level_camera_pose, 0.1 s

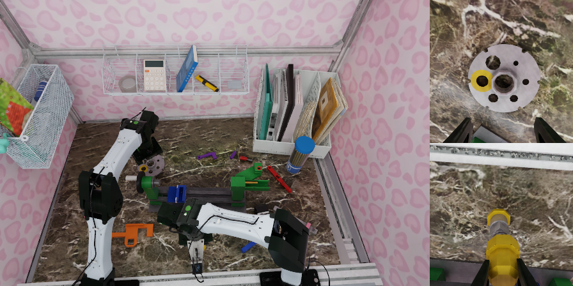R -60 878 218, 0 100 1, -100 0 -10, 28. L -275 889 547, -11 98 16, 81 0 58, 63. Camera 979, 0 82 57, 100 0 0
R485720305500600501400500490028 L431722387489598516581500558063

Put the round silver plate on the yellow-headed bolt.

R485719305500600501400500490000 L430732389489598516581500558063
